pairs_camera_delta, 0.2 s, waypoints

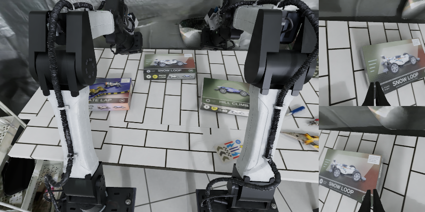R 172 -241 735, -36 4 93, 93 2 36, 4. L -82 -228 743, 38 5 92, 92 -2 -38, 3. Camera 549, -2 -63 -77

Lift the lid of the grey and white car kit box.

R: position x=+13 y=+35 z=+52 rotation rx=-0.4 ry=+3.5 rz=-1.1 grip=-1 | L: position x=-15 y=+26 z=+47 rotation rx=-0.4 ry=-3.4 rz=-0.2 grip=-1
